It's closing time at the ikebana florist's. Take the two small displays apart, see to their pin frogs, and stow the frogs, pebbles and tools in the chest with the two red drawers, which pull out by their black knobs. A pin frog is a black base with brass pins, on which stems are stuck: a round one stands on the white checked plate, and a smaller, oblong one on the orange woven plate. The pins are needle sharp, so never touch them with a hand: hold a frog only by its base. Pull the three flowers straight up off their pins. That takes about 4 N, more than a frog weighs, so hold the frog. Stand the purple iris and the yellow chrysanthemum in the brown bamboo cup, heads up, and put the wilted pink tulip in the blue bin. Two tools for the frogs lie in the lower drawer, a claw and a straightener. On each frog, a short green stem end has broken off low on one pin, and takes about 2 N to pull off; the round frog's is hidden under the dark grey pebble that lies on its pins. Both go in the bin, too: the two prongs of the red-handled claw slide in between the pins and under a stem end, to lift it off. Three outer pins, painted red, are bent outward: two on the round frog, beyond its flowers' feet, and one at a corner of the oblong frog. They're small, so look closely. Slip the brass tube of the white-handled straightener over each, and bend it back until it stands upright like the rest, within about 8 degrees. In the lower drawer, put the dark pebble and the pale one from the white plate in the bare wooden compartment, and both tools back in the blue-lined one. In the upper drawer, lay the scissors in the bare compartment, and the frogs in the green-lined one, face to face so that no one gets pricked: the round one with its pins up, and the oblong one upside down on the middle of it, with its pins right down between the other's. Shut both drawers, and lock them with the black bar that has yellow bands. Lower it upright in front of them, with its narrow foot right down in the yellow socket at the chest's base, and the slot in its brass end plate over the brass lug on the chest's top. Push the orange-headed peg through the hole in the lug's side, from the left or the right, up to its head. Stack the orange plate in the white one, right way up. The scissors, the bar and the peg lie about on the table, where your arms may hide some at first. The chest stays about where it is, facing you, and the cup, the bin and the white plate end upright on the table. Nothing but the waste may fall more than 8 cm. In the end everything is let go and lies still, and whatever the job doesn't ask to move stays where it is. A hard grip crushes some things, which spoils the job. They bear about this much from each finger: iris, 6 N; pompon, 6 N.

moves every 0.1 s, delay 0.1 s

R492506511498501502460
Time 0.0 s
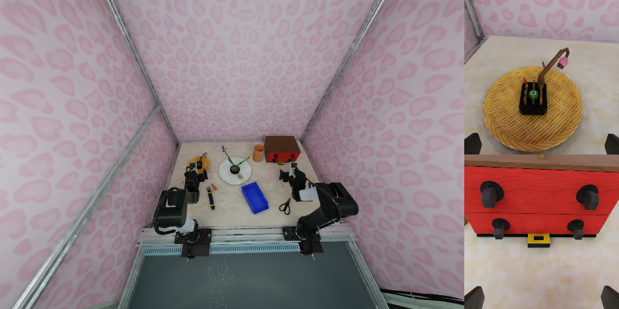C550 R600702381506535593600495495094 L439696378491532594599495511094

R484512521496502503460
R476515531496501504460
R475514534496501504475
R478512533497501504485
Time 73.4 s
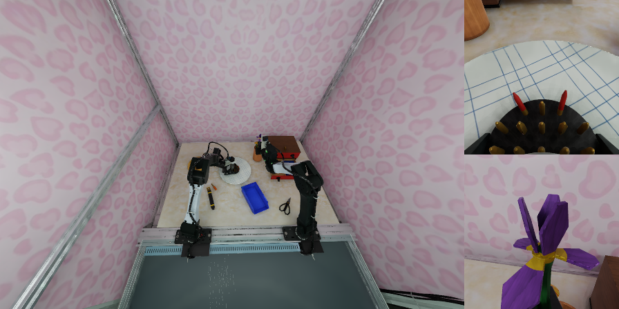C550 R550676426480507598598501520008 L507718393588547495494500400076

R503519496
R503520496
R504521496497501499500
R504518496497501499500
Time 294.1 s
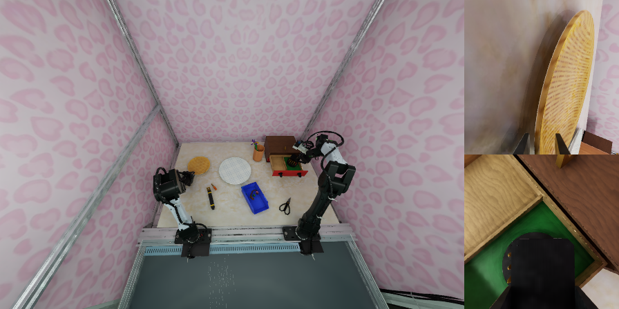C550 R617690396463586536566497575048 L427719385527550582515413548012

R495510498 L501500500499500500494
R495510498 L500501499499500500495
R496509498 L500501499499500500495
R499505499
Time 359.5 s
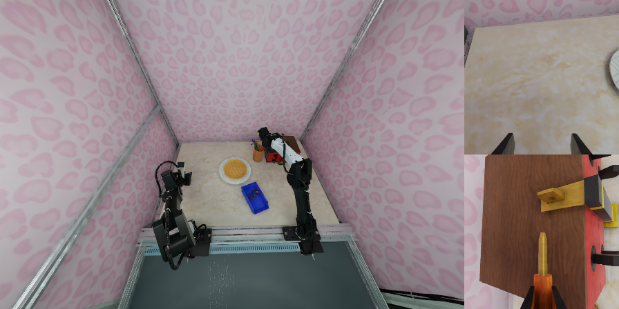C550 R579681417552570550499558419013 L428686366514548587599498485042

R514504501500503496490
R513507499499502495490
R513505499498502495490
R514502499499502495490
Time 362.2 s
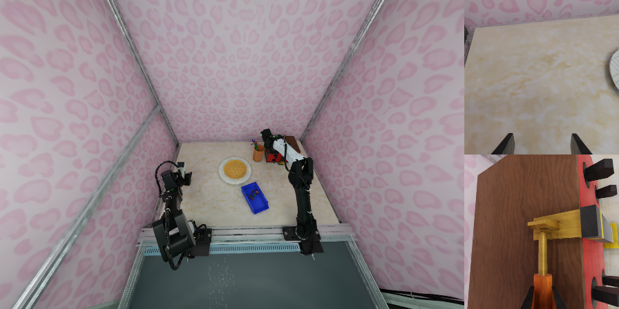C550 R587684417557567547498558419013 L428686366514548587599498485042

R506502501
R506500500
R505498500
R507498501
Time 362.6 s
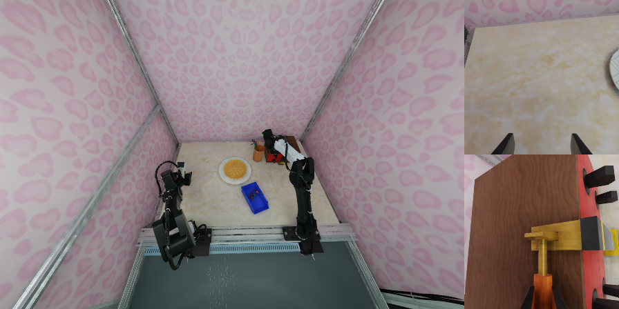C550 R589686417558567546498557418013 L428686366514548587599498485042

R507499501
R504499501500497501490
R503498501500497502490
R503498501500497502490
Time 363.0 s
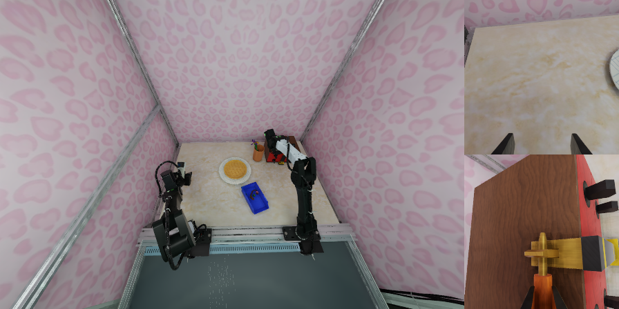C550 R593686417559567545498557418013 L428686366514548587599498485042

R503498501501497502490
R505498500501497502490
R505499499501497503490
R504499499500498503490
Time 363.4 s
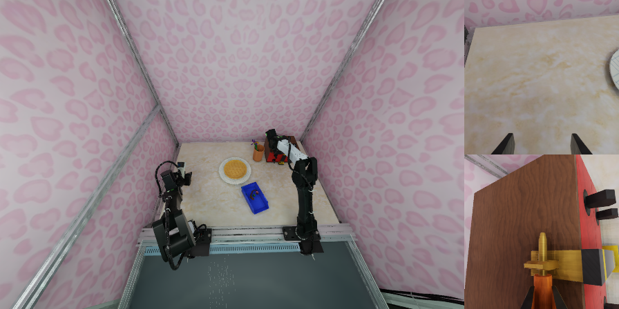C550 R595685417559567545498557418013 L428686366514548587599498485042

R501499500500498503490
R499499500500497502490
R502498499500498501490
R505498498500499501490
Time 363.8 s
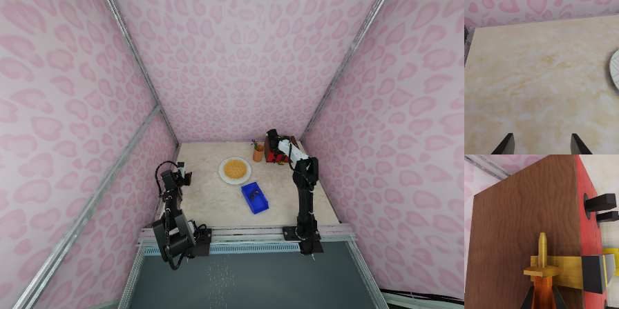C550 R596686417559567545498557418013 L428686366514548587599498485042

R508497498500500500490
R510497497499501499490
R512497497
R512496497
R512496497
R512496497
R512496497
R512496497
R512496497
R511497497
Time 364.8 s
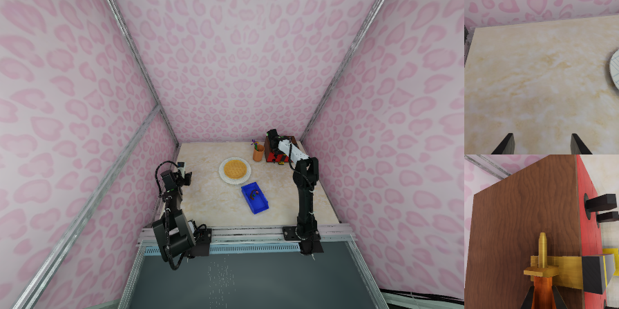C550 R596686417558567546499557418013 L428686366514548587599498485042

R511497497
R511497497500503497490
R511497497500503497490
R511497497500503497490
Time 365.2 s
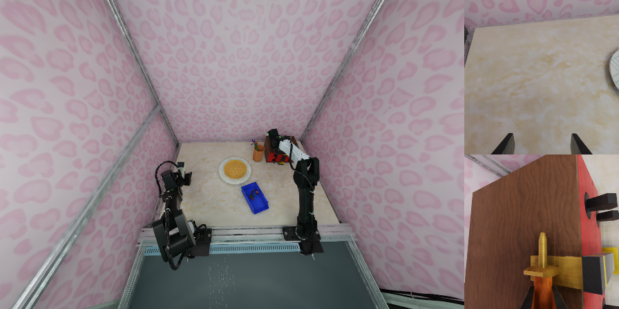C550 R596685417557568546499557417013 L428686366514548587599498485042

R505498498500502498490
R499499500500500499490
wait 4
R500499500500501499514
R500498500500501499510
R500498500500501499508
R493502501
R486502498
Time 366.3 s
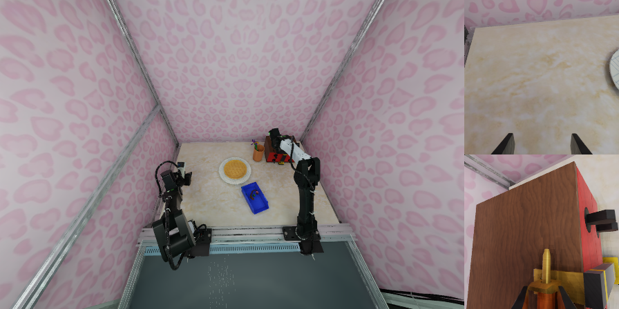C550 R599684417560566544498557418023 L428686366514548587599498485042

R484499494499498502500
R484496493
R481493491500499502500
R479490487
R479486484503499503500
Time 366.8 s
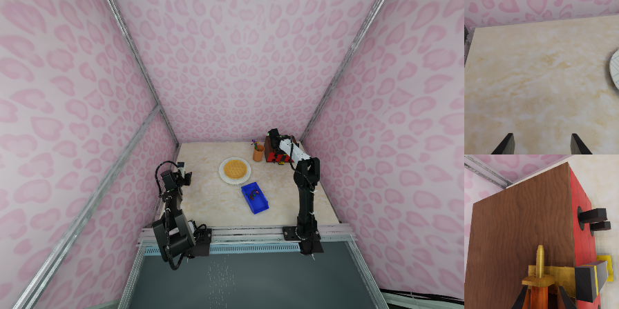C550 R598684415560567543498555417023 L428686366514548587599498485042

R482486475504499503500
R484492468502499502500
R486498468
R487502483
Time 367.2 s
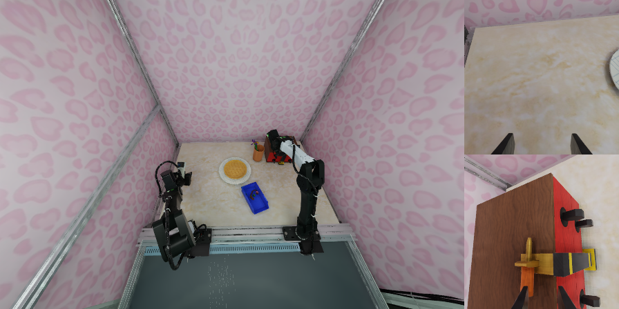C550 R595679406560567544498557418023 L428686366514548587599498485042

R488504486
R489505487
R488505485500498502500
R487502488501498503500
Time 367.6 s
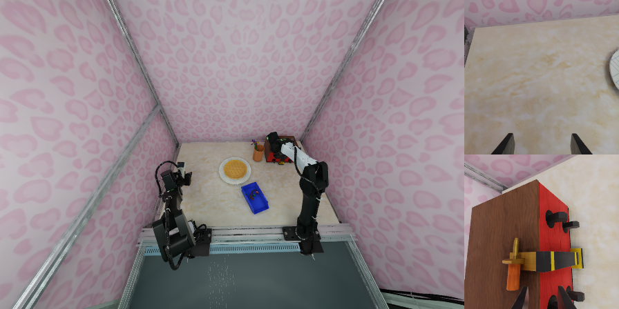C550 R594678401560567544498556417023 L428686366514548587599498485042

R488502490501498502500
R488504491
R488506490
R488505490
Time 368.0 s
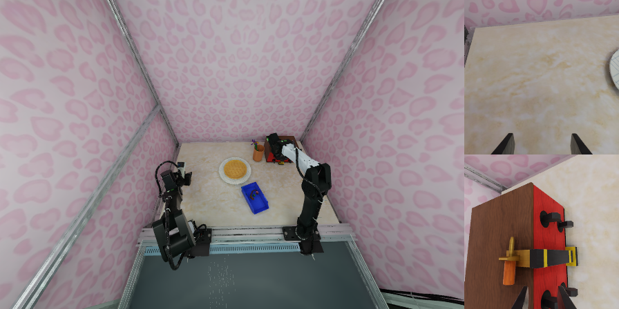C550 R594677398560566544498557418023 L428686366514548587599498485042

R489505491
R491504494
R491505496
R491507497
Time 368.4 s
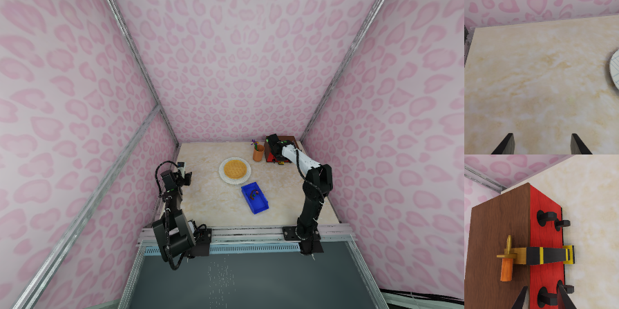C550 R593677396560566545498558418023 L428686366514548587599498485042

R491507497499498502500
R491507497499498502500
R492506498
R494503500
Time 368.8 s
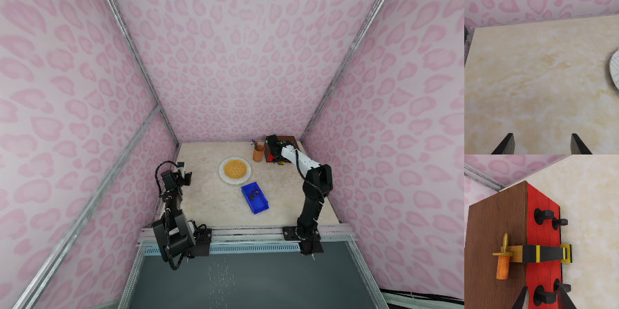C550 R592678395560567545498557418023 L428686366514548587599498485042

R496502501
R497501501
R498501501
R498501501
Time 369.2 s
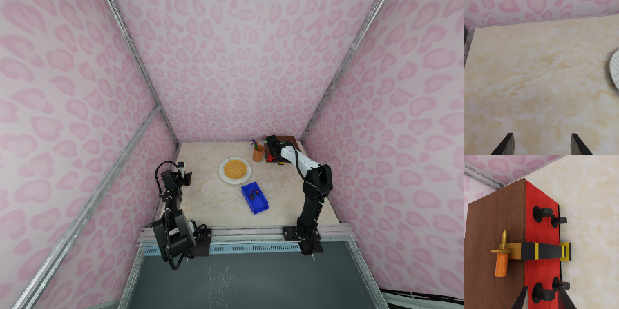C550 R591678395559567545498557418023 L428686366514548587599498485042

R498502501
hold
hold
hold
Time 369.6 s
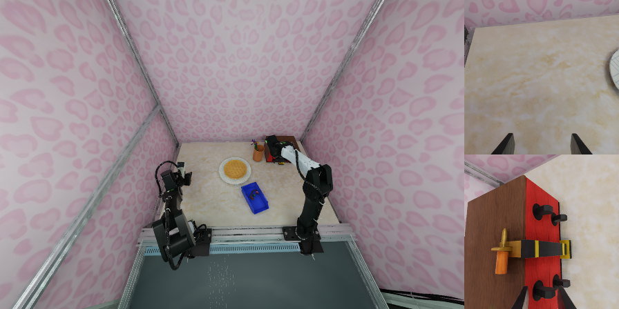C550 R591678395558567546498557418023 L428686366514548587599498485042

hold
hold
hold
hold
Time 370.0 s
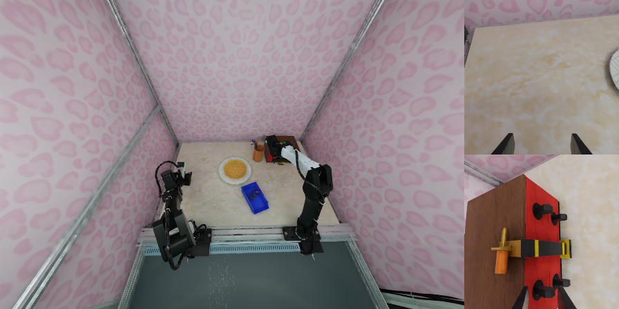C550 R591678395558568546498557418023 L428686366514548587599498485042

hold
hold
hold
hold
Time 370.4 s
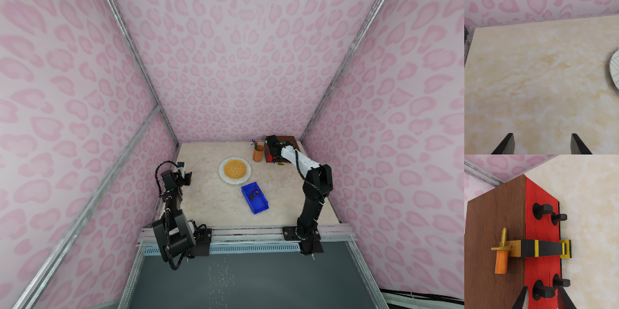C550 R591678395558568546498557418023 L428686366514548587599498485042

hold
hold
hold
hold
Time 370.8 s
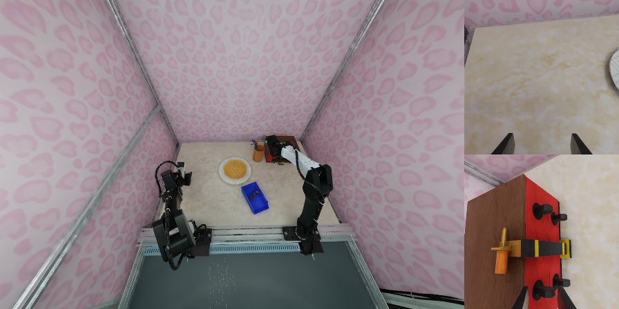C550 R591678395558568546498557418023 L428686366514548587599498485042

done
